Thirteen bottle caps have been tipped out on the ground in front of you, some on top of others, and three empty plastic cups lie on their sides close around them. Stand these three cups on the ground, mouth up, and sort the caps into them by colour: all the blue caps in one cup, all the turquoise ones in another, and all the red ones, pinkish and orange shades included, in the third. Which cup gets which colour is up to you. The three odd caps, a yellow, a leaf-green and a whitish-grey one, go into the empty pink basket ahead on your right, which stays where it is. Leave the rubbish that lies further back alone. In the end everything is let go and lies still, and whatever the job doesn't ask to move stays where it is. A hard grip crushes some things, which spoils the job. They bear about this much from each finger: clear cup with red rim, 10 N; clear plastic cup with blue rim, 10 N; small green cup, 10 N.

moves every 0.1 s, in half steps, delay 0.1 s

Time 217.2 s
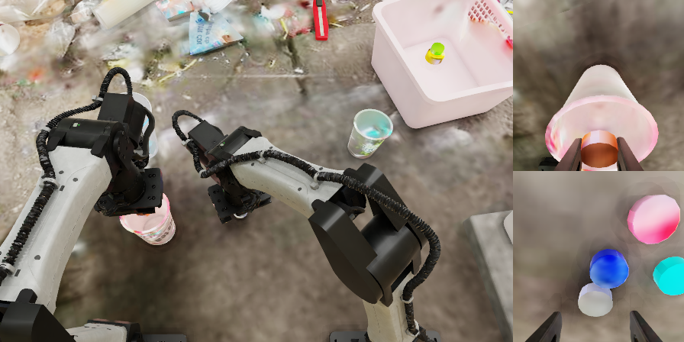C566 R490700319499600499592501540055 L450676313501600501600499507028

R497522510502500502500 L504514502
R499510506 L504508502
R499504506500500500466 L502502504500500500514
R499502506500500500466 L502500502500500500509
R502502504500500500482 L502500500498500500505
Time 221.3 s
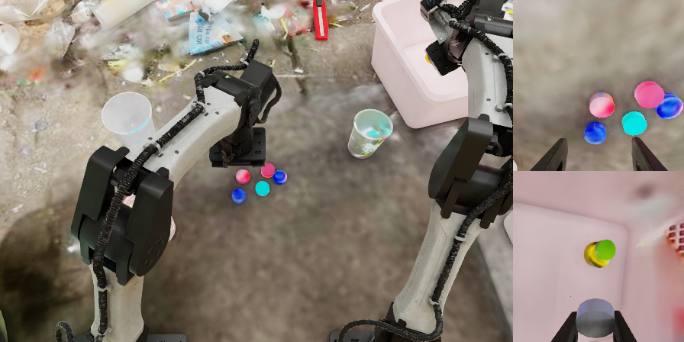C566 R601675399521581555583455534028 L493690342502600503600498499052

R506486523514494501500 L504524496496496502500
R506484523514494501500 L504524496494496503500
R506486521512494501500 L503524494494496503500
R504486518512494503500 L502522496496496502500
R504486518512494503500 L504516496
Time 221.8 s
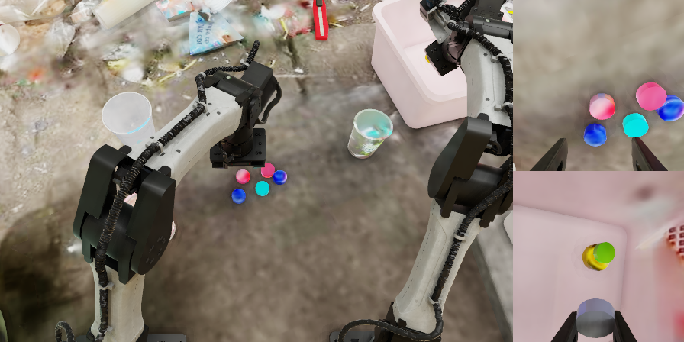C566 R601675400521580556583455534028 L493691342502600502600498500052

R504486518512494503500 L504514496
R506486519512494501500 L504514496
R506486519512494501500 L504512496
R507488515510496501500 L504512496
R507490513508496501500 L504512496
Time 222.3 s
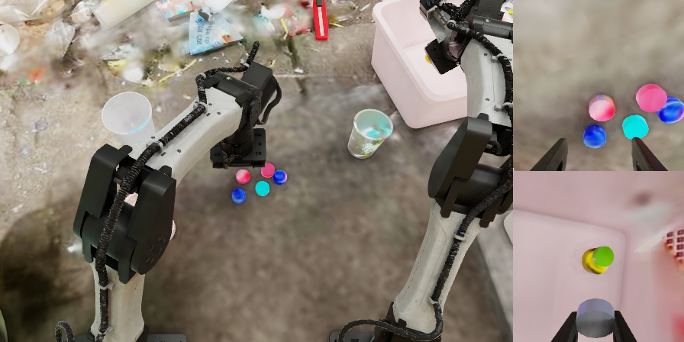C566 R601674401520579557582455534028 L493691342502600503600498500052

R507492511506498501500 L502512496
R507492511506498503500 L502512496
R507492511506498503500 L504512496
R507492511506498501500 L502512496
R507488509508498501500 L502512496
R507486511508498501500 L502512496
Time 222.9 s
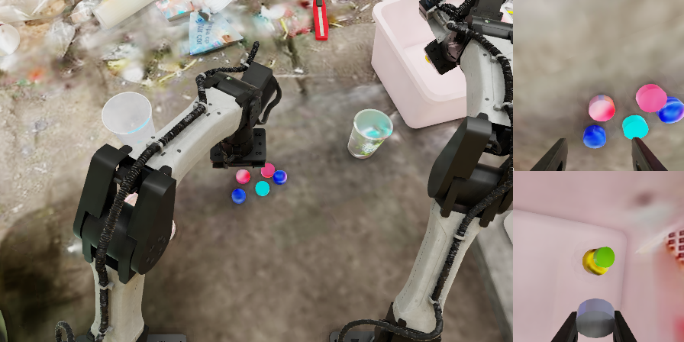C566 R601675401520580557582455534028 L493691342502600503600498500052

R507486511508498501500 L502512496
R507486509508498501500 L502512496
R507486509508498501500 L502512496
R507486509508498501500 L502512496
R507486509508498501500 L502510496
R507486509508498501500 L502506496
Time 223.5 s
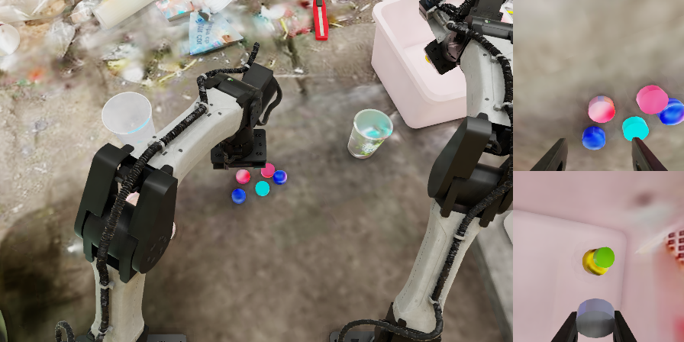C566 R601675401520579557582455534028 L493692342502600502600498501052

R507488509506498501500
R505490507
R502490504
R499490506
R500492504
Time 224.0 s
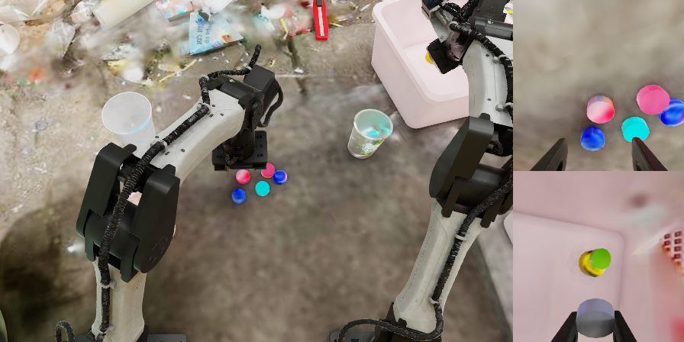C566 R602675402519579559582455534028 L493693341501600502600498501052

R504514520504498500500 L503520506
R507540535506498499500 L507540513504500498500
R510564543 L507558511
R510576545502500500500 L506562505
R508556541 L506548505502502498500
R510528541 L505536507502502498500
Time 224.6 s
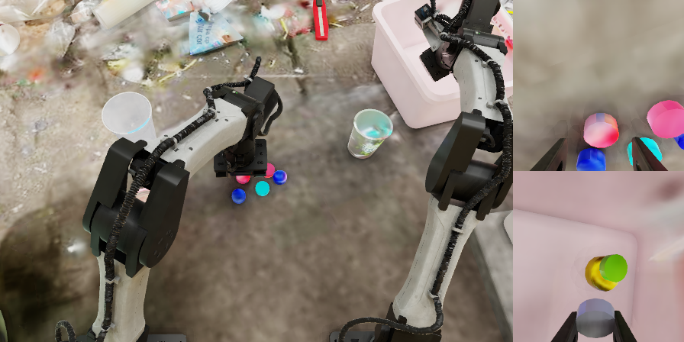C566 R602688405518580557583456535028 L493702341501600501600499501052

R507494533508500497500 L503518506
R506476527510500497500 L502510504500500500500
R502474518508500497514 L500504502500500500469
R501480514506500499512 L500502500500500500469
R501482514506500499507 L500504502500500500483
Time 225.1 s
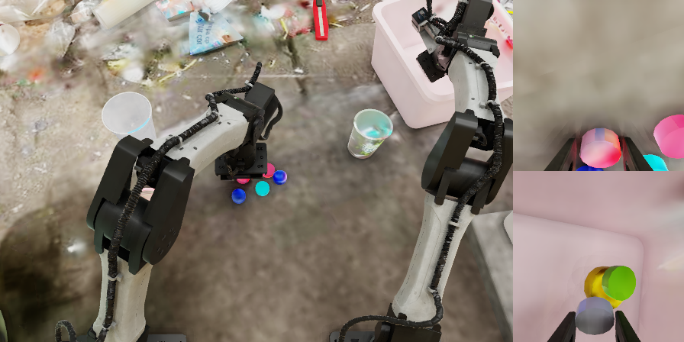C566 R603691408519579558583455534040 L493705341501600502600499501029

R501482514 L500502500500500500492
R501484512 L500502500500500500492
R501484512 L500504500500500500492
R494458495502500500500 L493470489496502504490
R490434475498500500500 L488436479489502505490
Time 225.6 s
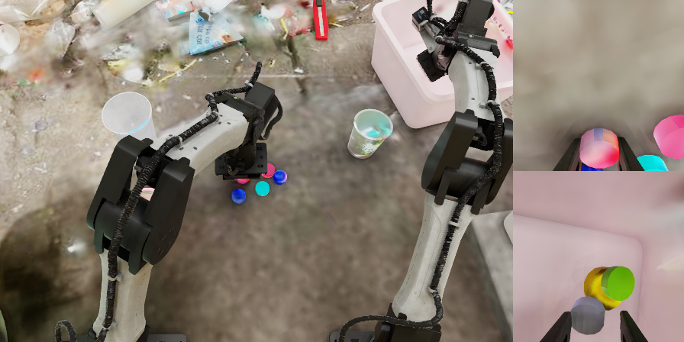C566 R603691409519579558583455534039 L493705341501600502600499501029

R481392450496498502500 L469390467491502505490
R475348427496498502500 L453348463
R470306417498496500500 L421334444
R468286413498494498500 L398330432502502498490
R443318402492492499500 L373346418
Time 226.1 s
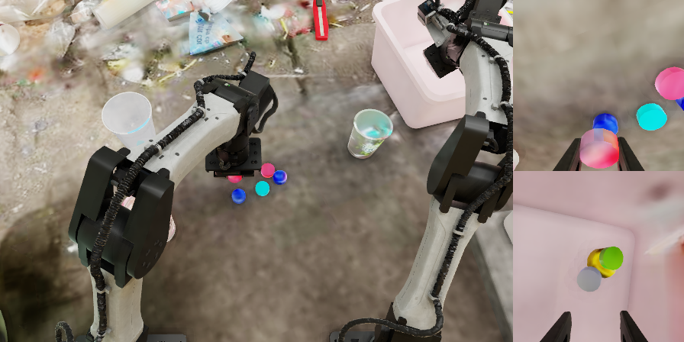C566 R600672399518581556582457536039 L486686336500600501600500502028

R417354396482492502500 L361372396492502503490
R384398391474492504500 L364390393490506503490
R355422394470490503500 L369396393490508503490
R339442394474492504500 L376418406496506502490
R346452389476496502500 L386440415502504500490
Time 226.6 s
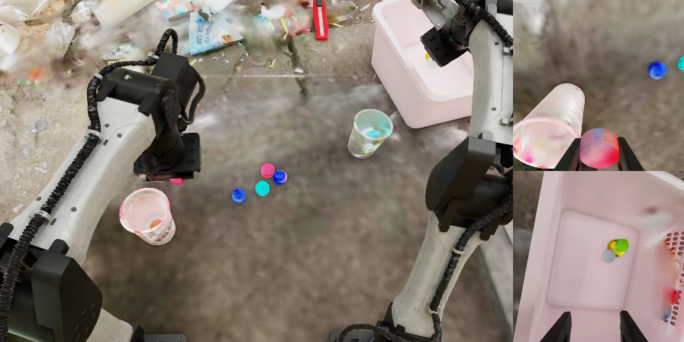C566 R580654385511587548580463548039 L461664323501600503600499507028

R359466380476500502505 L420496436500504500490
R369470379476502500505 L456538460500504500490
R371478379476502500505 L482552474498506500490
R371480377474502498500 L495544489504506500490
R371480375474502498500 L498512502510506499490
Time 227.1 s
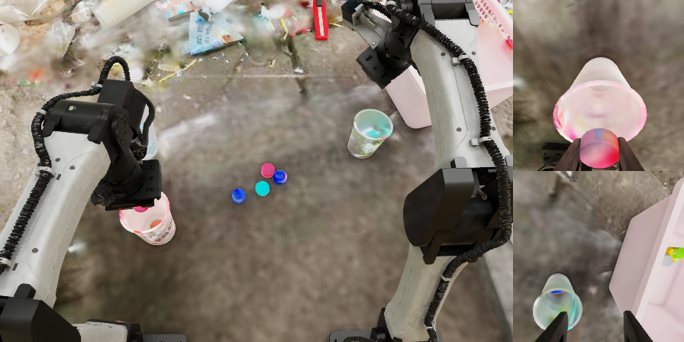C566 R552653369505593537577473558045 L450671313500600497600501510028

R375478374474502498500 L498494504510506499490
R379478374476502498500 L495482506510504499490
R383476374476502496500 L496482502510504499490
R383484382478502496500 L496482502510504499490
R382490392482500498500 L498482502510504499490
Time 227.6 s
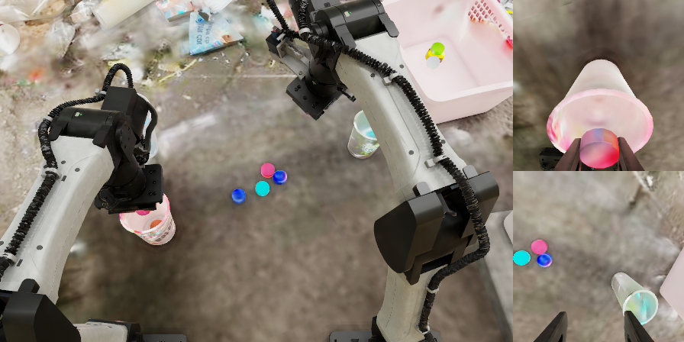C566 R521653351501597524572483567046 L450673313500600497600501509029

R384518409486500501506 L496482500508504499490
R389550421486498503506 L496482500508504499490
R406594431480496500500 L496482500508504499490
R415620442480494502500 L496482500508504499490
R428626455480494502500 L496482500508504499490
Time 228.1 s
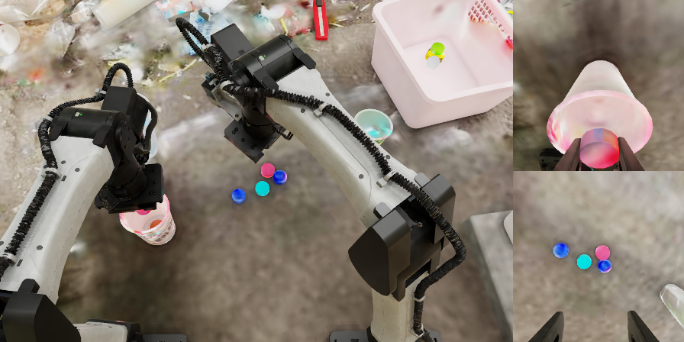C566 R498662335498599514567491574051 L450673313500600497600501509029

R437628464482494502500 L496482500508504499490
R456612474484494500500 L498482500508504499490
R472598479486496499500 L498482500508506499490
R490572483490498497500 L498482500508504499490
R498556480492500495500 L498484500506504499490
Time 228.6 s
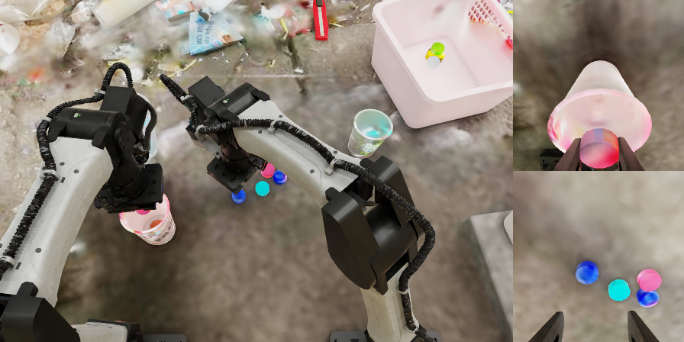C566 R490686330498600503563499577051 L450673313500600498600500509029

R502532480494500495500 L498486500506504499490
R500516482494500495500 L498486500506504499490
R500508484494500495500 L498486500506502499490
R502506482492500495500 L498486500506502499490
R502506480493500493500 L498486500506502499490
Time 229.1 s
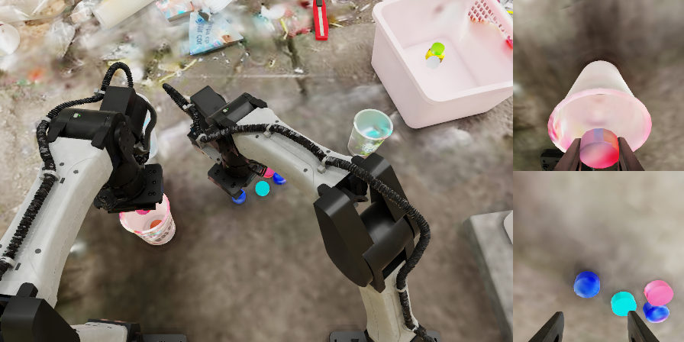C566 R489691330498600503563499577051 L450673313500600498600500508029

R504506480493500493500 L498486500506502499490
R504506480493500493500 L498486500506502499490
R504506480493500493500 L498486500506502499490
R504506480493500493500 L498488500
R504506480493500493500 L498492500
R502504482494500495500
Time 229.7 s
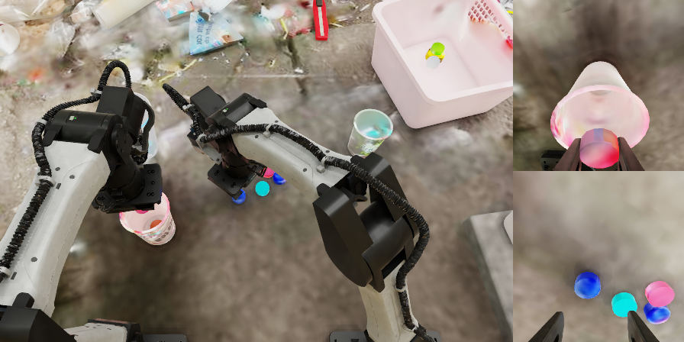C566 R489691329498600502563500577051 L450671313500600501600500507029

R504500484494500495500
R505498488
R507498491
R507498491
R507498491
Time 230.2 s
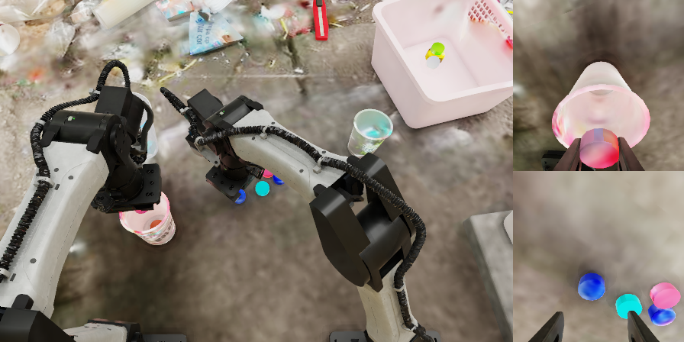C566 R488692329498600502563500578051 L450671313500600501600500507029

R507496491
R507496491
R507496491
R507496491
R507496491
R505496492
R502496496
R500496498
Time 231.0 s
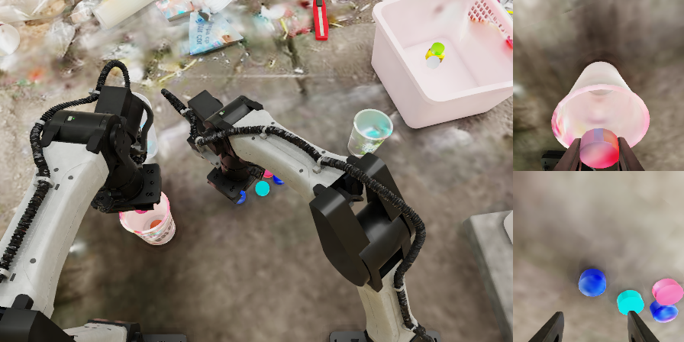C566 R489692327500600500563500577051 L450671313500600501600499507029

R498496500
R498496502
R498496502
R491516507504500502500 L502510504
R483538510506500505500 L503522508504500500490
R483556508506500505500 L503532508
R485570505 L503544506
R491560505502498502500 L502544502500500500490
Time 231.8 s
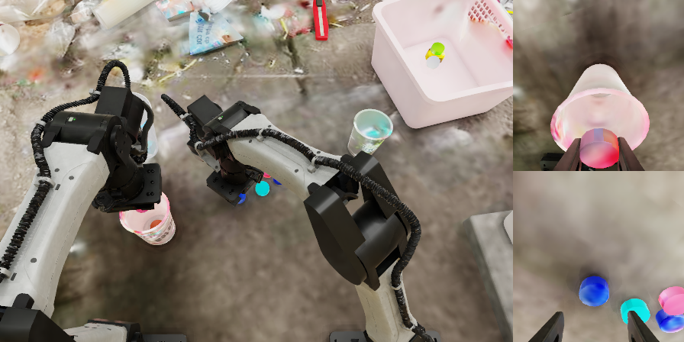C566 R489697327500600500563500577051 L450672314501600502600499507029

R493546507 L502538500
R493526509504500502500 L502528502
R495516506 L502524500498500500490
R495510508504500502469 L502520500498500500514
R495508506504500502469 L502520500498500500509
